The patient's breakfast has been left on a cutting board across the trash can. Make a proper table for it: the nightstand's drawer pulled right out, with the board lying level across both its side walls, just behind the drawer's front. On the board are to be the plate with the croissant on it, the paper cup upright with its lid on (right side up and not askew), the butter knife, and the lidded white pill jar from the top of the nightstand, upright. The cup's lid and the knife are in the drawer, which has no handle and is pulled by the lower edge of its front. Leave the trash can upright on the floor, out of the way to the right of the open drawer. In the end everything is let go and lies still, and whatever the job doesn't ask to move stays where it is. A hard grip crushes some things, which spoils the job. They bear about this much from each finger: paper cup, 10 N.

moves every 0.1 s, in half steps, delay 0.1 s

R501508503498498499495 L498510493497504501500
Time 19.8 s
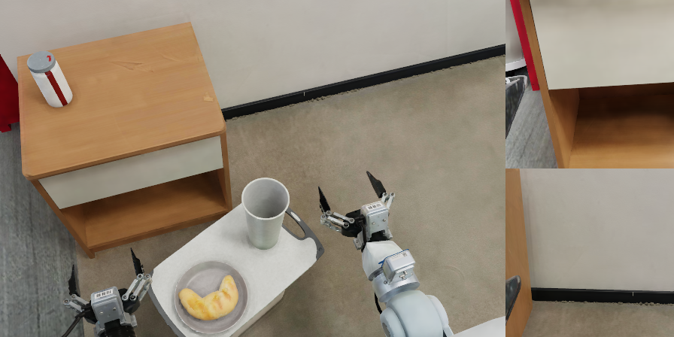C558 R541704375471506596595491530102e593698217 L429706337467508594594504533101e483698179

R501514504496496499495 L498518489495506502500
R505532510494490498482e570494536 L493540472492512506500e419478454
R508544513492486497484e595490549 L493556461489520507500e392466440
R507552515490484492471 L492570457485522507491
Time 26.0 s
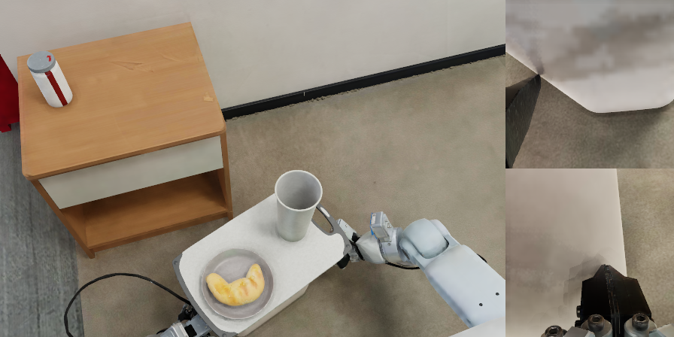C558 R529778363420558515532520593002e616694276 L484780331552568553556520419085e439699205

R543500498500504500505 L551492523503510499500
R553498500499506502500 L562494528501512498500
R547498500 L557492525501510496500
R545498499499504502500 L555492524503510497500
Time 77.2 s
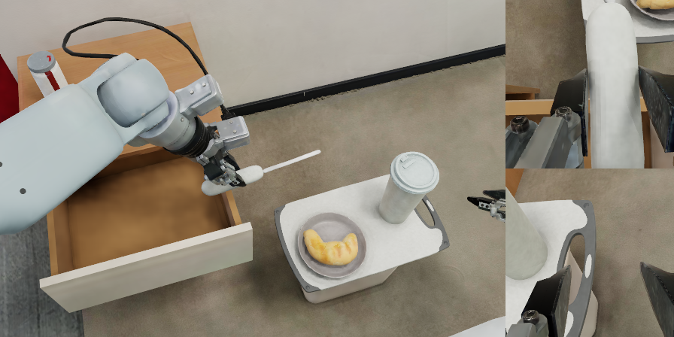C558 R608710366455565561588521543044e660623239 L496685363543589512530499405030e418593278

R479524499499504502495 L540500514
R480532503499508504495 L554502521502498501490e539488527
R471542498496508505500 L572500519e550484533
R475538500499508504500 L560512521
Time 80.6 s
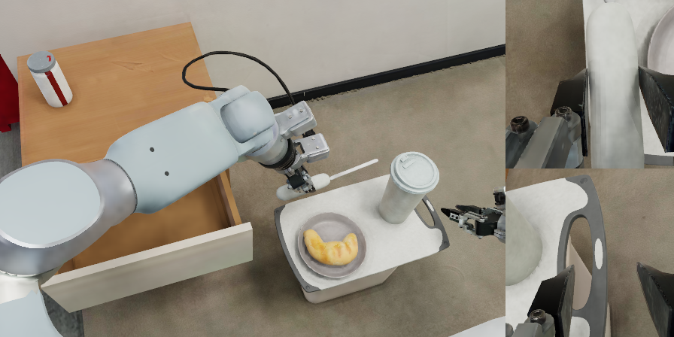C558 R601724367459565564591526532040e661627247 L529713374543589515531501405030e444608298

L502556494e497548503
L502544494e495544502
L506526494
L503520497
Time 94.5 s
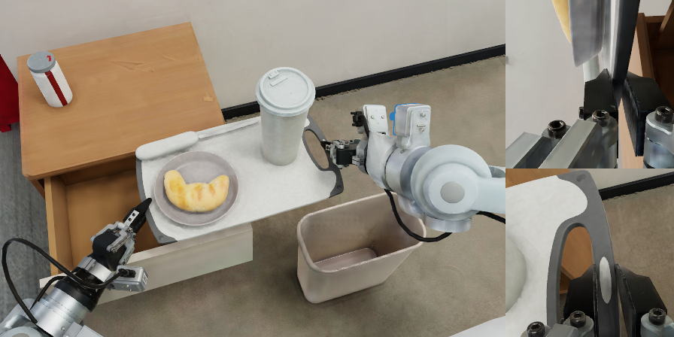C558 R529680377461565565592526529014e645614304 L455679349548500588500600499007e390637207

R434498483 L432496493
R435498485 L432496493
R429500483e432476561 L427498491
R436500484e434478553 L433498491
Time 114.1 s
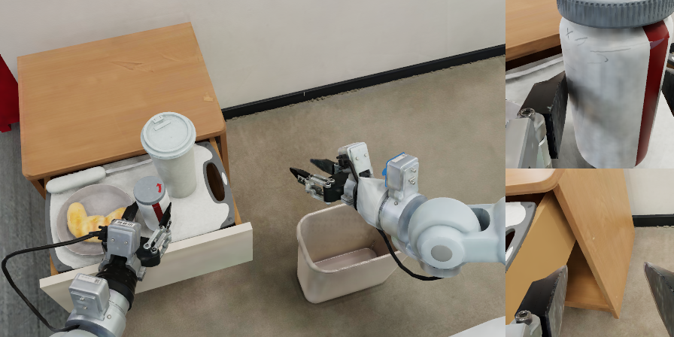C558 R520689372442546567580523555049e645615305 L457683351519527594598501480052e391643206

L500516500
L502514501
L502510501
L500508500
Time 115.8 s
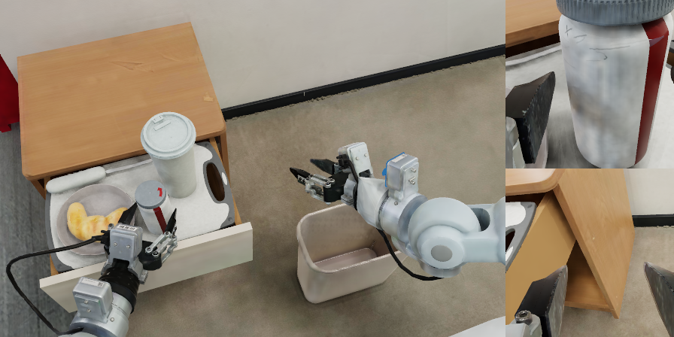C558 R520689372442546567580523555049e645615305 L457686351519528594598500480069e391644206

L497494480
L496494471
L494490462
L495488456
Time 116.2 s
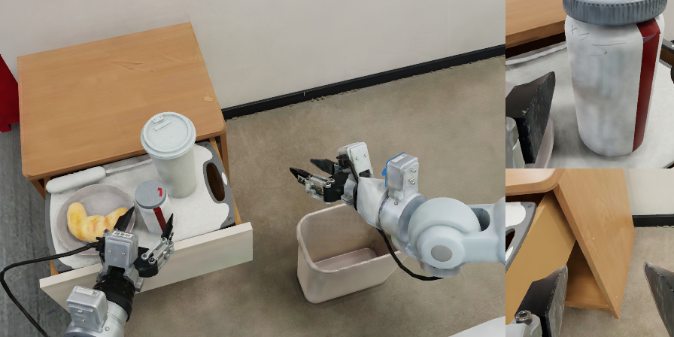C558 R520689372442546567580523555049e645615305 L456684346518527594598500481069e391640203

L496486456
L498486463
L498488470
L498484470
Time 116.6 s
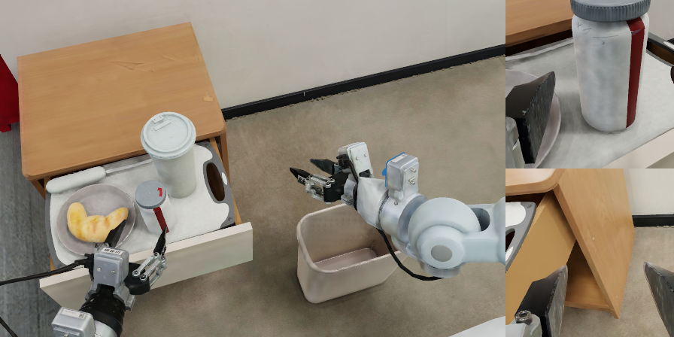C558 R520689372442546567580523555049e645615305 L454681339518527594598500481069e391632196

L497482467
L500486477
L502492484
L501496492
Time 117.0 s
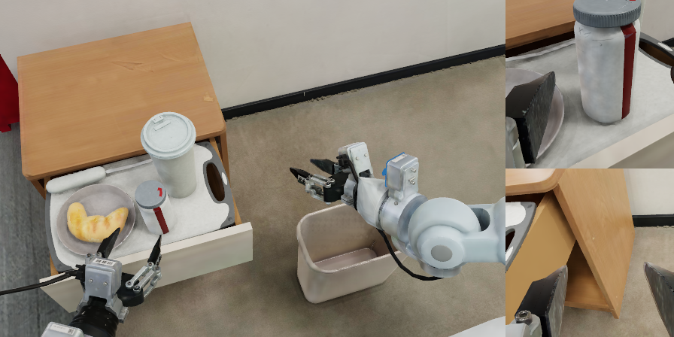C558 R520689372442546567580523555049e645615305 L453677334518527594598500481069e391625192

L501500496
hold
hold
hold
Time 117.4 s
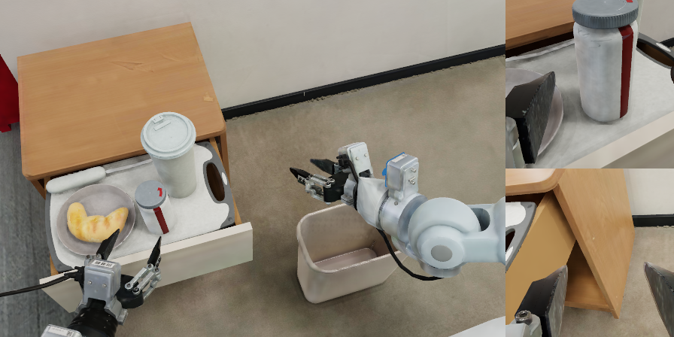C558 R520689372442546567580523555049e645615305 L453677333519527594598500481069e391624191

hold
hold
hold
hold
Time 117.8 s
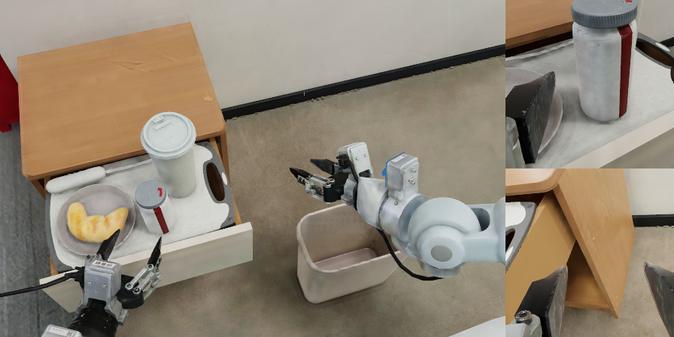C558 R520689372442546567580523555049e645615305 L454677333519528594598500481069e391624191

hold
hold
hold
hold
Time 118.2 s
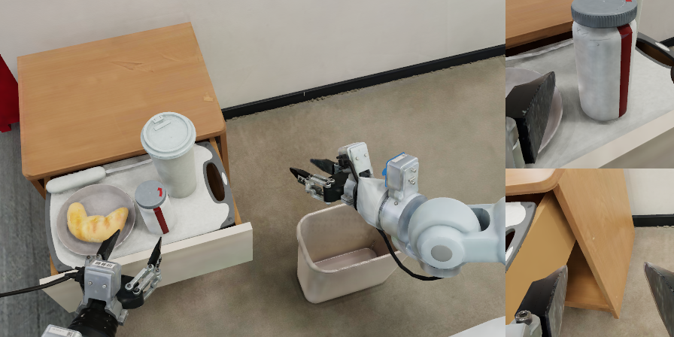C558 R520689372442546567580523555049e645615305 L454677333519528594598500481069e391624191

hold
hold
hold
hold
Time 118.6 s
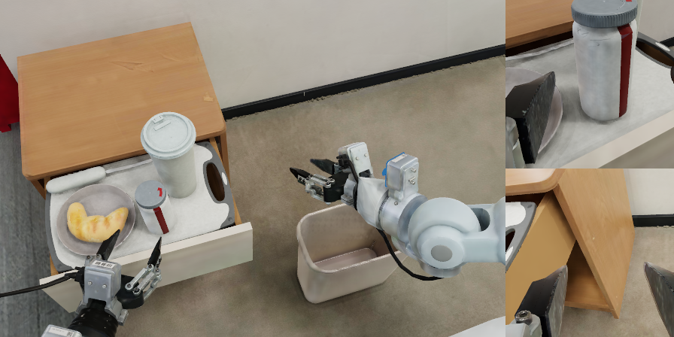C558 R520689372442546567580523555049e645615305 L454677333519528594598500481069e391624191

done
